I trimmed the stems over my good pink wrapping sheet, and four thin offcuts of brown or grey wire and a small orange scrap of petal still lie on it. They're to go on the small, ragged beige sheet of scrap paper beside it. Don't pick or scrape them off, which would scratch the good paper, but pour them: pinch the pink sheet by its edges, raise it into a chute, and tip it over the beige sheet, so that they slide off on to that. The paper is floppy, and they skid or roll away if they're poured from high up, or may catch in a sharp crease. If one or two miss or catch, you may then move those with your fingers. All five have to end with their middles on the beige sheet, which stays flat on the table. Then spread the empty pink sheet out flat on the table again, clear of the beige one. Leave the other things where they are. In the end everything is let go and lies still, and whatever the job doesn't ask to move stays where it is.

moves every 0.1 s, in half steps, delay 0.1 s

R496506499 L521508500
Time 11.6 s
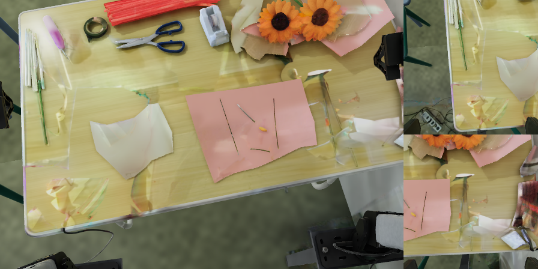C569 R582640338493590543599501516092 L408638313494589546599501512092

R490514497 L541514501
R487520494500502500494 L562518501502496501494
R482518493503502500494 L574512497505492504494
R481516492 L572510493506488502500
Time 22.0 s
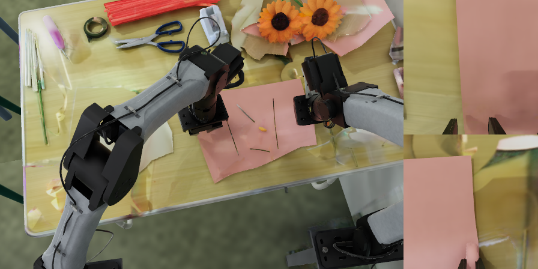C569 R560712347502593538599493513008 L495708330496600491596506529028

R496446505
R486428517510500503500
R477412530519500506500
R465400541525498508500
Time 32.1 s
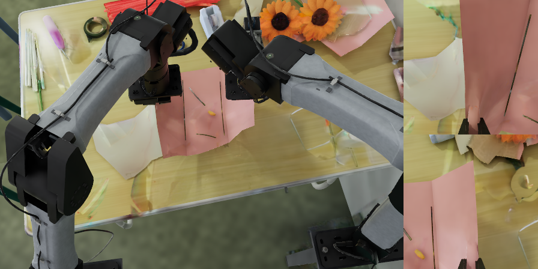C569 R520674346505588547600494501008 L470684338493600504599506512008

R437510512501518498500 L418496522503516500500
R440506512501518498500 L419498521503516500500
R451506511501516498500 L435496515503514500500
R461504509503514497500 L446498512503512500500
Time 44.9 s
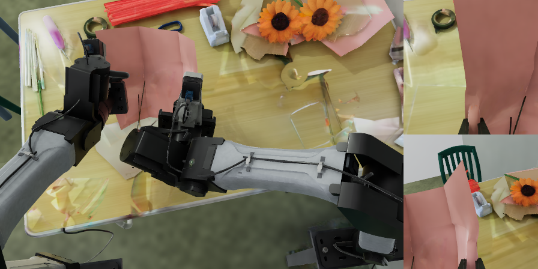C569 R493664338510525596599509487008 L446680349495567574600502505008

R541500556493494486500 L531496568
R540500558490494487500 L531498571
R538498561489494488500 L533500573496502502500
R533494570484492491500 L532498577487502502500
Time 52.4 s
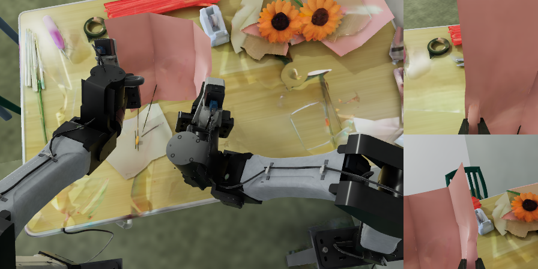C569 R500663339505506600598518494008 L451677354493548587600501508008

R508528525503496469500 L501518514502494501500
R507532535499498470500 L503528521496494502500
R502528541498496475500 L508534528492496504500
R499522541497494482500 L511524536494498500500
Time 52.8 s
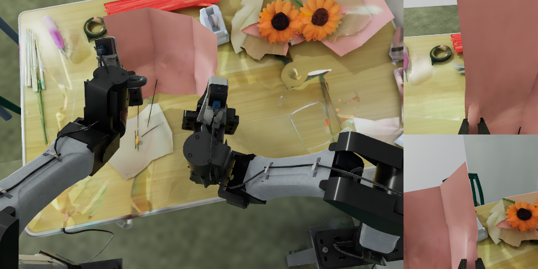C569 R502664342507503600599510492008 L452678355490547588599502510008

R498518540496492486500 L513508540
R497516534498492490500 L510508535
R493514530496492492500 L508508531
R492512528496492492500 L507508529494498500500
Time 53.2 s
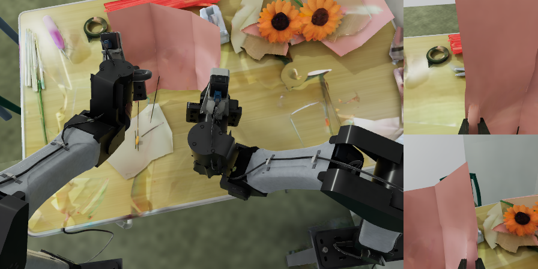C569 R504664346507503600599508492008 L453678359490546588599502510008

R491510529495492493500 L507508529493498499500
R491504529495492496500 L507506529493498499500
R490498528497492497500 L507506529
R485492521499492502500 L505504525
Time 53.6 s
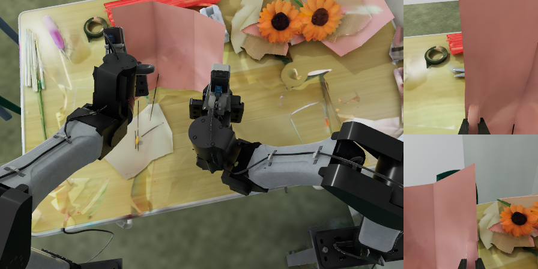C569 R506667349509505599600503491008 L454678361490549587599504510008

R483490517500492503500 L503504521
R481488516500492503500 L503504518
R481488516500492503500 L503504518
R481488516500492503500 L503504518
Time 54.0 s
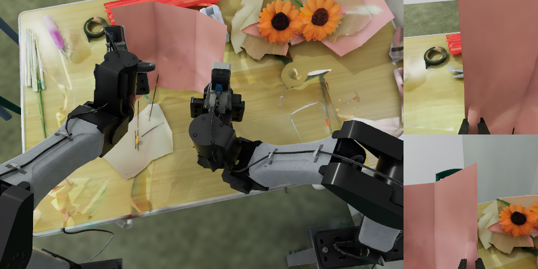C569 R506667349509506599600503491008 L454678362490549587599504510008

R481488516500492503500 L501504514
R482488511500492503500 L498502509
R486492507500494503500 L498502506
R492496504 L499502502
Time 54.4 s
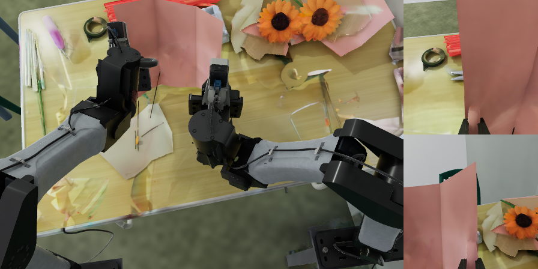C569 R504666351505506600600504495008 L455678364490549587599503510008

R497498503
hold
hold
hold
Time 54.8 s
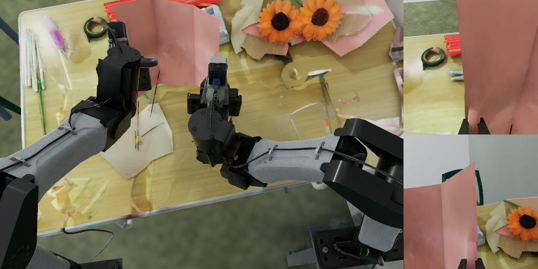C569 R503665351504506600600504496008 L455678364490549586599503510008

hold
R497496503494502500500 L496498502494500500500
R492490506487500500500 L492496501487500500500
R487476510482500506500 L486490504483500499500
R482460511480500514500 L485484508481500494500
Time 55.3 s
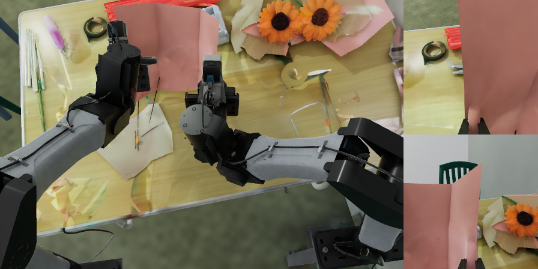C569 R502667352506515599600494495008 L453679363489557581599505510008

R480456514478502520500 L487484510477500493500
R479460516476502522500 L489488509474500494500
R479466519473502522500 L492490506472502492500
R477472517471502522500 L493492505472502492500
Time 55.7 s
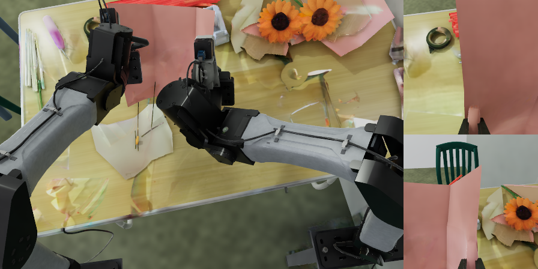C569 R501663354507529595600492495008 L450678363489569571599506510008

R476482519469504518500 L495494503472502492500
R473498519469504515500 L497496503474502494500
R476514516478502513500 L502500504481502494500
R480516514480502512500 L500502503483500496500
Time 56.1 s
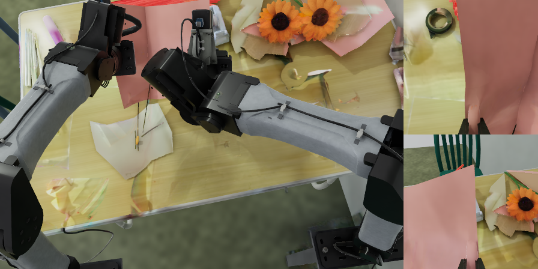C569 R499657356507546589600496495008 L448677362490581558599505509008

R484516513476502503500 L498506499477500496500
R483514517475502502500 L497506500477500496500
R483516520476502503500 L499504504480500496500
R486518517480502502500 L502504501484502497500
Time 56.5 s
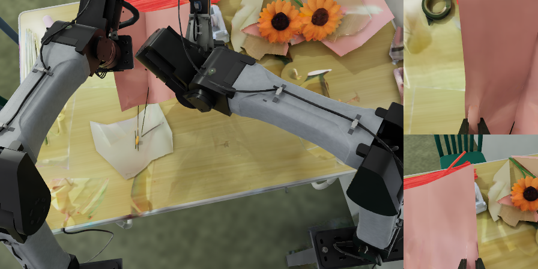C569 R497656358506558581600497494008 L448677362491588546599505509008

R488518514483502501500 L503504503487502497500
R489520509492502501500 L502504501491500498500
R491520508 L500504503
R495522506
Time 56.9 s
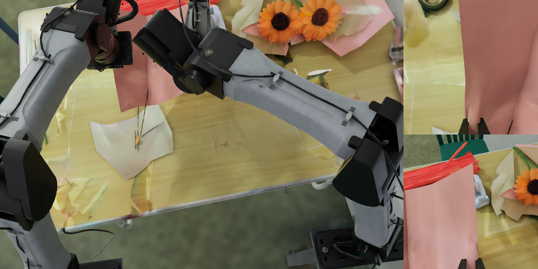C569 R496656359505564576600499494008 L448677362492592539600505508008

R495520506
R496520505
R498518506
R500510503
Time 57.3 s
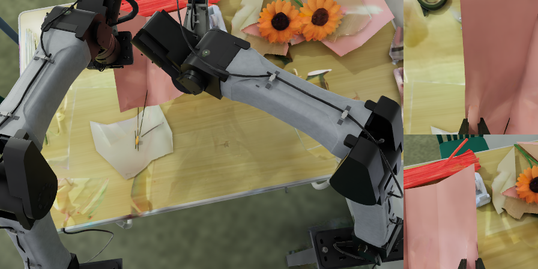C569 R496658359506565576600498494008 L448678362493592539600505508008

hold
hold
hold
hold
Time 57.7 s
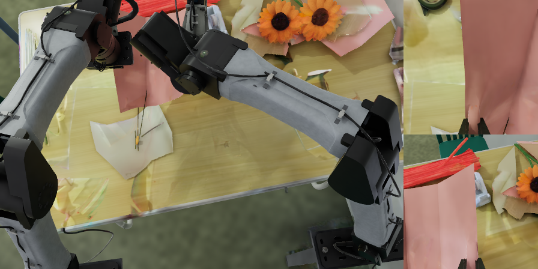C569 R495659360506565576600498494008 L448678362492592539600505508008

hold
hold
hold
hold
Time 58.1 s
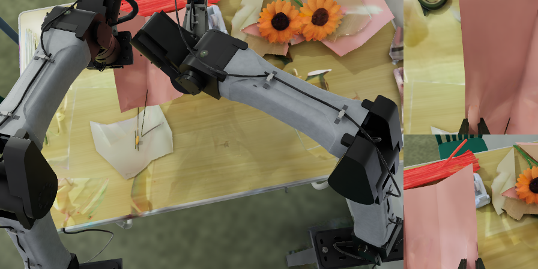C569 R496658360507564576600498493008 L448678362493592539600505508008

R501504498
R510506498497498497500 L510498495
R521506497494496498500 L519498490497498500500
R544508495490494497500 L535494480493496499500
R560498494487492500500 L553490474490494499500
R574484487483488504500 L574488468490494499500
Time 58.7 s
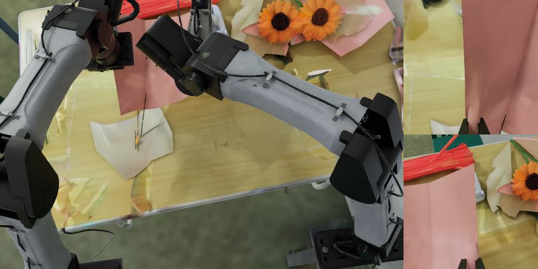C569 R500663360510567574600494493008 L449677359492593535599505510008

R577478484482484506500 L582488465490490499500
R555480484485484505500 L565492473492490501500
R554492483483484504500 L565496473492488501500
R561504481482482503500 L567498468489488501500
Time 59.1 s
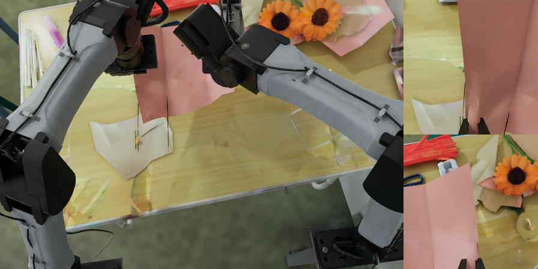C569 R512663360508573568600493496008 L461675354492596528599504513008

R552504482485484503500 L557500473492490501500
R554504483485484505500 L565504473493490499500
R554512480483482504500 L567508470490490499500
R548514480483482504500 L562510474490492499500
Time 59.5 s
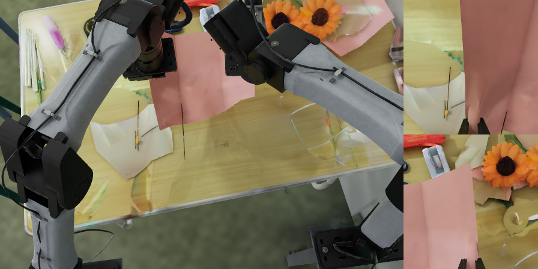C569 R523666358507578562600492499008 L470675350491597521598505517008

R548518480483482504500 L569516472490492497500
R549524476483480504500 L571518469488490495500
R546524476485482503500 L567518470488490495500
R545528478486480504500 L568526469488490495500
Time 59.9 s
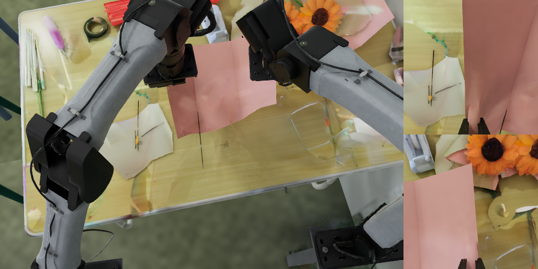C569 R534672357506583555600491503008 L480677346491599514598506521008

R542536478485480505500 L566532469488490495500
R550544475483480504500 L565536466487490497500
R546548476483480504500 L560542467487490497500
R542550478485480505500 L550548469487490497500
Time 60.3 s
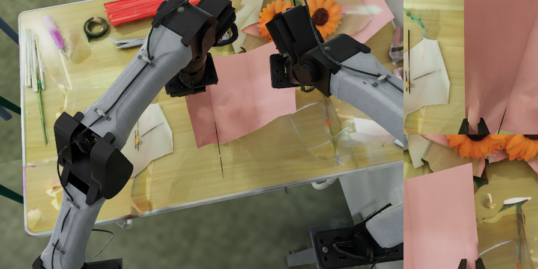C569 R545680355505587549599491506008 L489682342491599507597507525008

R538550480485482505500 L540548471487490497500
R534554482488484505500 L528556474487490497500
R529558485489484507500 L520568473487492497500
R519548484490484505500 L509564471487494500500
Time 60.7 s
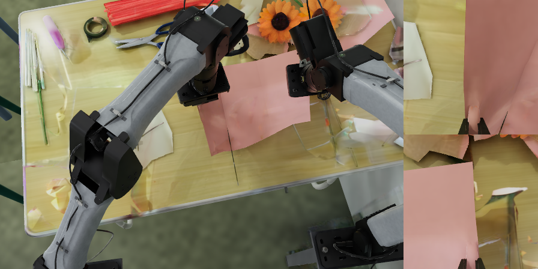C569 R554690354504590544599491509008 L495689339494600502595505529008

R510550485490486505500 L498560472487496500500
R502552491490488505500 L490552478490496499500
R499546489489490507500 L488534480493498499500
R498544487490490505500 L491524482
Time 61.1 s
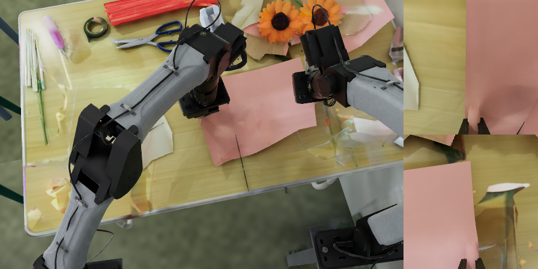C569 R558698354503591542599491511008 L495700336494600495595508531008

R494538492492492506500 L493520489497498497500
R492538491492492506500 L491516489
R493534489492494506500 L492510491
R493528489493494505500 L493510489497500497500
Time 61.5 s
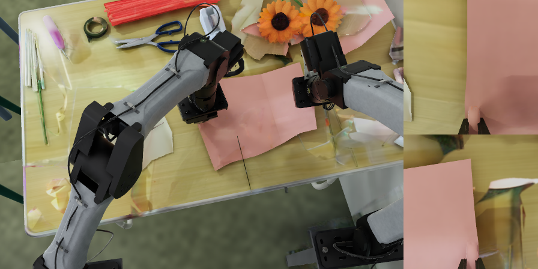C569 R559704354503592540599491512008 L494706336494600493595508532008

R492524491493494505500 L493508489
R492524491493494505500 L493510489
R493524489495494506500 L493510489497500497500
R493524489495494506500 L493508489
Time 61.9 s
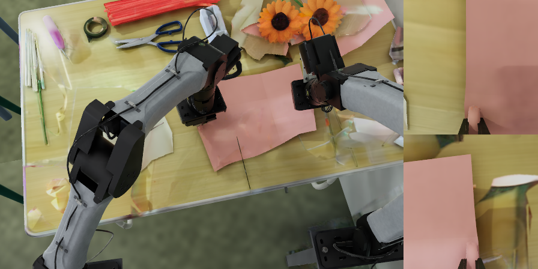C569 R559707354503592539599491512008 L494709335495600492594508532008

R493522489493494505500 L495508490
R492516491493494505500 L495504490
R492510491495494506500 L495498490
R491506492496494507500 L495498490
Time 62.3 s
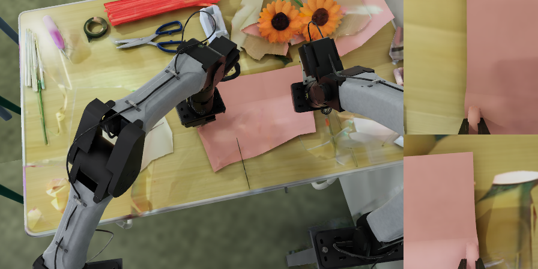C569 R559709354504592538599491513008 L494710335495600492594507533008

R491506492496494507500 L495498490
R489506491495494506500 L495496490
R491504492495494506500 L495496490
R494504492496496505500 L498492493
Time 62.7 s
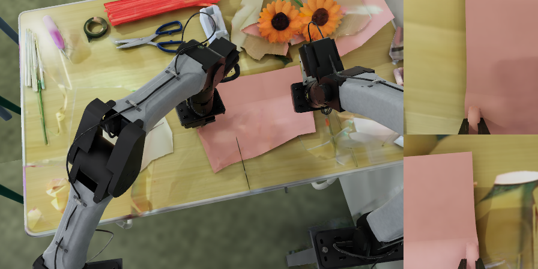C569 R559710354502592538599492514008 L493711335495599491594508533008

R495504493496496505500 L498488496
R497502495 L500488497
L502490501
L503490503
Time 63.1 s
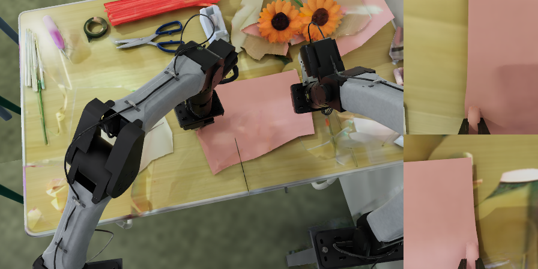C569 R558710353500593537599494515008 L493711334495599490594508533008

L503492503
L502494501
L502496501
hold
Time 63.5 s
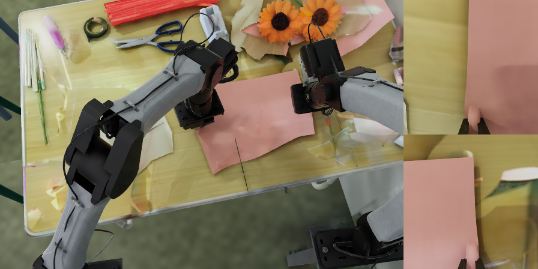C569 R559710353500593537599494515008 L493710334496599491594507532008

hold
hold
hold
L499500502500500500520
L500500500500500500520
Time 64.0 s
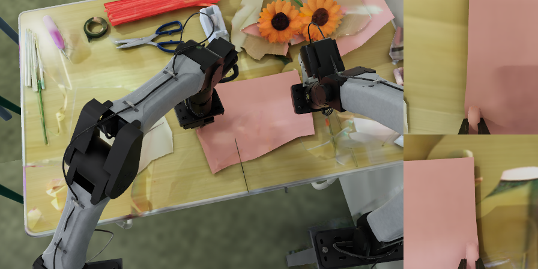C569 R559710353500593536599494515008 L493710334496600491594507532015

L500500500500500500512
hold
hold
hold
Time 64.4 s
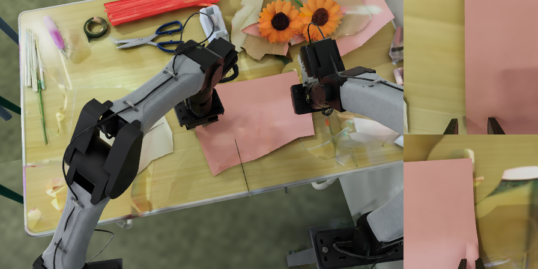C569 R558710353500593536599494516008 L493710334496600491594507532027

L504480498504504501500
L507460495510506501500
L525440474518510500500
L545428447524514502500
L561448428522514505500
L562472427519510506500
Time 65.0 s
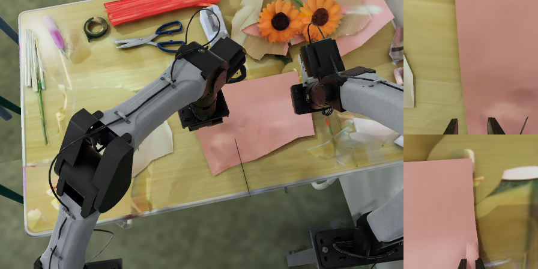C569 R558710353500593536599494516008 L497700329497600501596502526027

L545496438515502507500
L538506443512498508500
L542504441512498508500
L544502443512498505500
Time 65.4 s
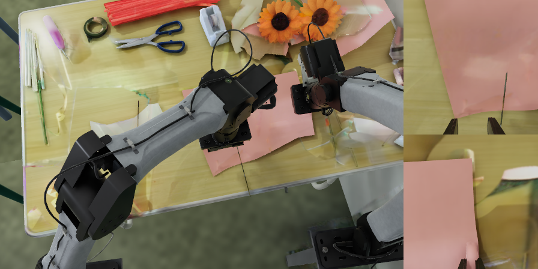C569 R558710353500593536599494516008 L508697317496600509598502520027

L542504444512498505500
L536506452510496503500
L531506458510496503500
L526506467509496505500
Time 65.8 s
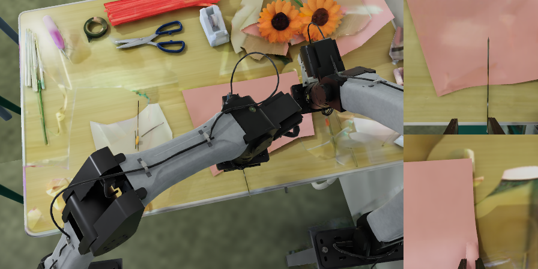C569 R558710353500593536599494516008 L515697309496599513598502518027

L520508473507496504500
L515508479507496504500
L514508483506496502500
L513510485505496504500
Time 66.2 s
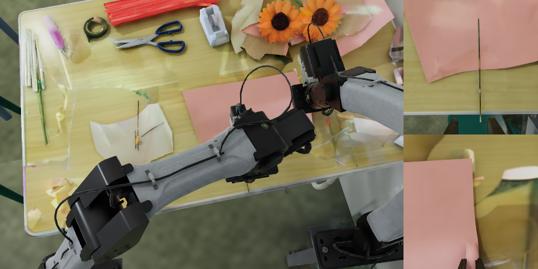C569 R558710353500593536599494516008 L518697305496599516598502518027

L513510485505496504500
L514510486505498504500
L514510486505498504500
L513512490
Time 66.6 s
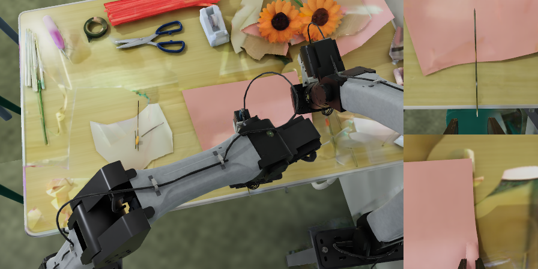C569 R558710353500593536599494516008 L520696302495598517598502518027

L510512495
L507512498
L506512500
L507512498
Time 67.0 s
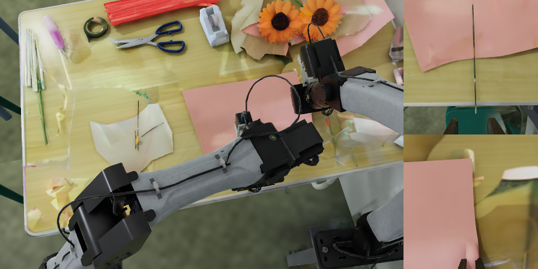C569 R558710353500593536599494516008 L520696301495598517598501518027

L507512498
L507512501
L504514501
L502516501
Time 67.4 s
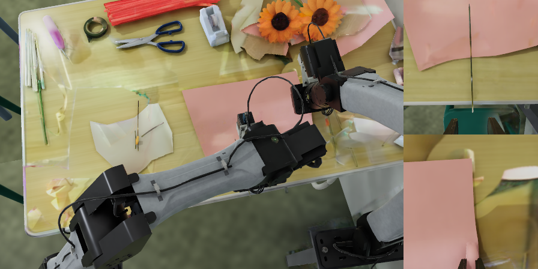C569 R558710353500593536599494516008 L521696301496598519598501518027

L500512500
L500506500
hold
hold
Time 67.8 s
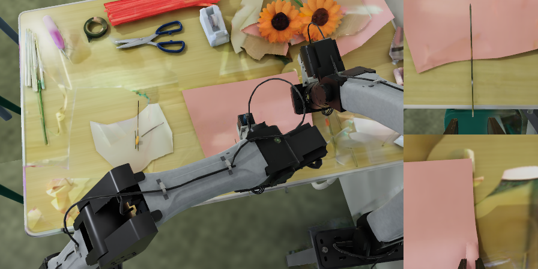C569 R558710353500593536599494516008 L521698301494598519598502519027

hold
L497526510500500500495
L493554523500500500495
L486564525
L471576515495502509500
L470572514495502509500
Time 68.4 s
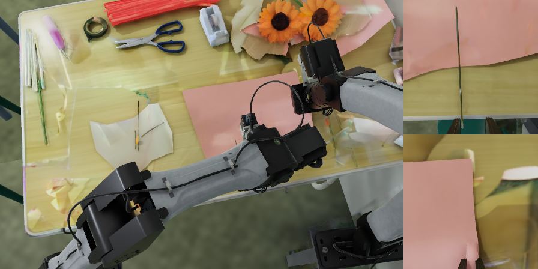C569 R558710353500593536599494516008 L524703303497598520598499519023

L474558509496502507500
L475546505496502507500
L476536503496502507500
L476530503496502507500
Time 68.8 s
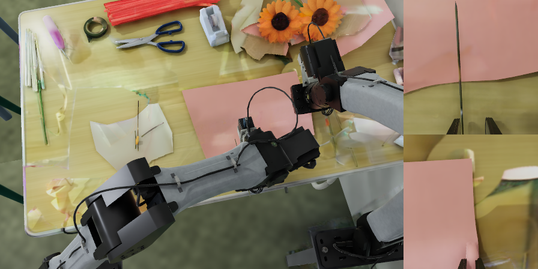C569 R558710353500593536599494516008 L523709305497598520598500519023

L476526503496500507495
L476524503498500506495
L476522503496500505494
L476520503496500505494
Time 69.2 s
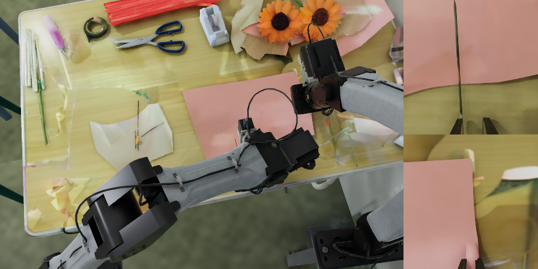C569 R558710353500593536599494516008 L523711304496598520598500519018

L479516503496500505494
L479516503496500505495
L483512501496502505495
L487510500497502503495
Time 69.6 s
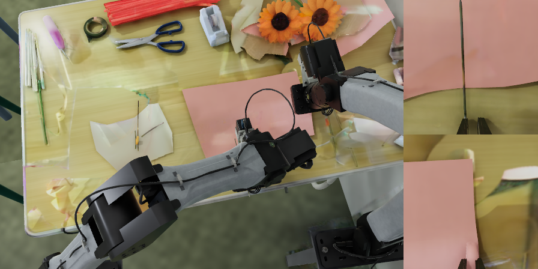C569 R558710353500593536599494516008 L522712305495598520598501519008

L488510498497500503495
L490510497
L493510496
L493510496
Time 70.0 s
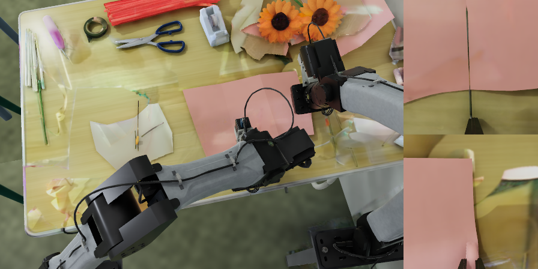C569 R558710353500593536599494516008 L521712305495598520598501518000

L493510496
L492506491
L495504485
L498502475
L500500466
L499490465
L502482460
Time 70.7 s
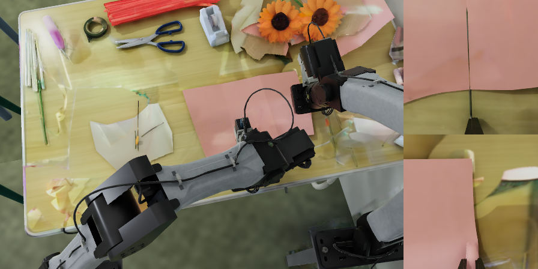C569 R558710353500593536599494516008 L521712305495598520598502519000

L504462461
L506440468
L514442478498500493500
L529442491504500485500
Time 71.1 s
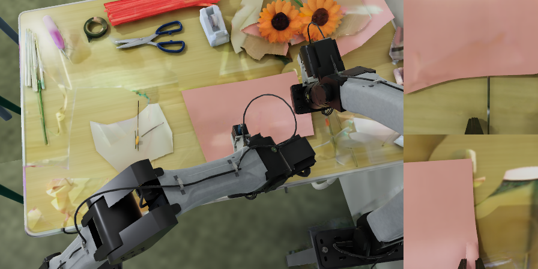C569 R558710353499593536599495516008 L517711301488598517598509518000

L534444494504500483500
L532444496504500483500
L532444496506498484500
L532444496506498484500
L528452498504500485500
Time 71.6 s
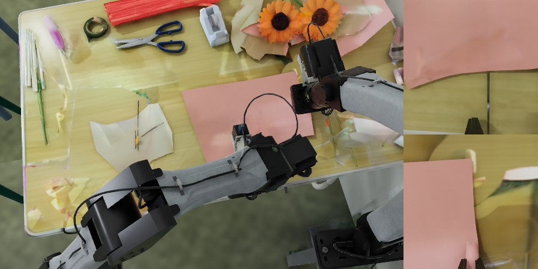C569 R558710353499593536599495516008 L519708300490598518598507518000

L515470497502500491500
L504492498
L498504499
L498506499
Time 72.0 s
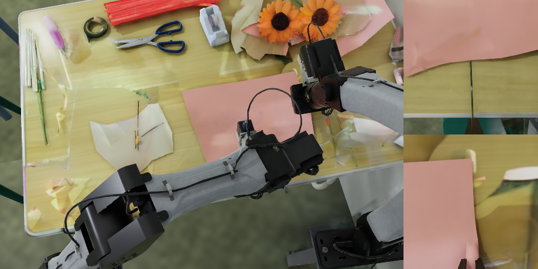C569 R558710353499593536599495516008 L522704300495598519598502519000

L500506500
L500506500
L500506500
L500506500
L498506499
L498506499
L498506499
L498506499
L497516510499500502520
L496524520500500500520
L494534526499500502512
L490544528
